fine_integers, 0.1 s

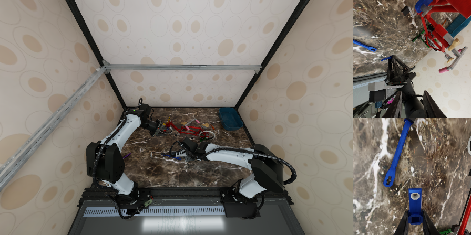R 242 -3 71, 38 25 -89, 90 12 42, 20. L 314 119 210, 0 -76 -65, 66 -48 57, 29. Camera -55 63 793, 65 -1 -76, -1 -100 1
24196,-280,7150,18730,22471,6797,1982,31368,11920,21000,21515,8154,-3769,2921

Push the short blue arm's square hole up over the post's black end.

26310,2698,9845,19573,20274,10646,0,30918,11726,20513,22947,7081,-3605,2860
